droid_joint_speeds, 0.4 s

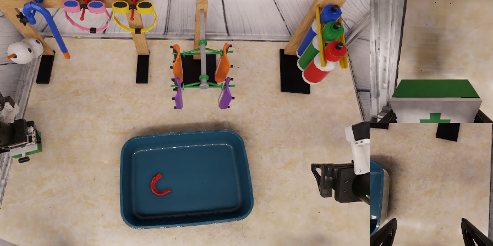R joints -11 61 64 -63 -9 -14, 252 -329 218, 52 6 -85, 10 -100 -1, 87. L joints 25 113 85 -62 0 8, 329 464 61, -1 0 -100, 30 -95 -1, 76. Camera 154 -4 754, 34 1 -94, 2 -100 0

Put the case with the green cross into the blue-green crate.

[0.00, 0.00, 0.00, 0.00, 0.00, 0.00, 0.06, -0.06, -0.05, 0.06, -0.13, 0.00, 0.04, 0.34]
